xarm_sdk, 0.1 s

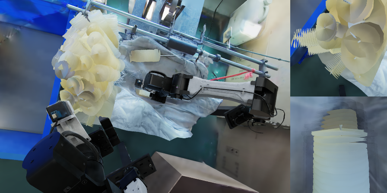R 273 67 -39, 0 16 -99, 75 -65 -10, 28. L 274 357 305, 44 0 -90, 2 -100 1, 95. Camera 303 277 754, -4 -21 -98, -40 -89 20
right.set_servo_cartesian([272.6, 66.8, -39.0, -174.3, -6.9, 48.4])
right.set_gripper_position(254)
left.set_servo_cartesian([273.9, 357.0, 304.8, 179.3, -26.0, 1.2])
left.set_gripper_position(850)

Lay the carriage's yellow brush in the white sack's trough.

right.set_servo_cartesian([268.9, 68.1, -41.3, -174.0, -6.7, 48.5])
right.set_gripper_position(0)
left.set_servo_cartesian([273.8, 357.0, 304.9, 179.2, -26.0, 1.2])
